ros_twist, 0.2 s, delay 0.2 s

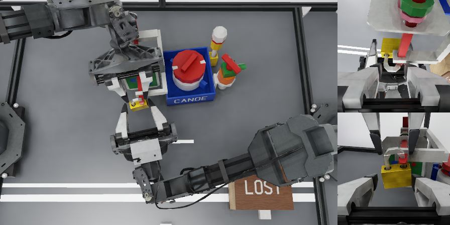R 69 66 116, 98 22 -5, 22 -98 -1, 51. L 76 65 167, -47 -12 -87, 21 -98 2, 34. Camera -158 -16 821, 29 1 -96, 0 -100 -1

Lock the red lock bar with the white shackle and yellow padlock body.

right_twist: {linear: {x: -0.026, y: -0.005, z: 0.005}, angular: {x: 0.00, y: 0.00, z: 0.00}}
right_gripper: {position: 0.053}
left_twist: {linear: {x: 0.033, y: 0.013, z: 0.066}, angular: {x: 0.00, y: 0.00, z: 0.00}}
left_gripper: {position: 0.033}
